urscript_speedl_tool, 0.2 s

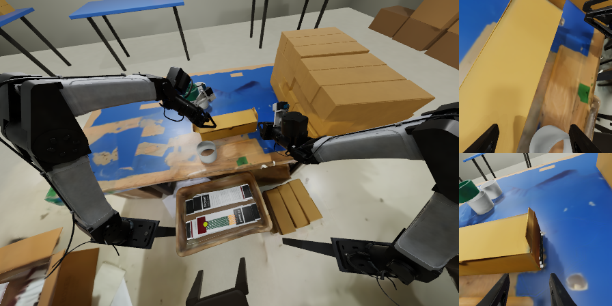R 139 435 414, -34 38 86, 92 29 24, 43. L -103 409 410, 64 76 9, 51 -33 -80, 75. Camera 528, -4 85 52, 100 4 0

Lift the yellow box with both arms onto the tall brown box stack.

speedl(in_tool([-0.008, 0.008, 0.009, -0.02, 0.02, 0.06]), a=5) # right
rq_move(140) # right
speedl(in_tool([-0.028, -0.045, -0.051, -0.14, 0.13, -0.66]), a=5) # left
rq_move(74) # left
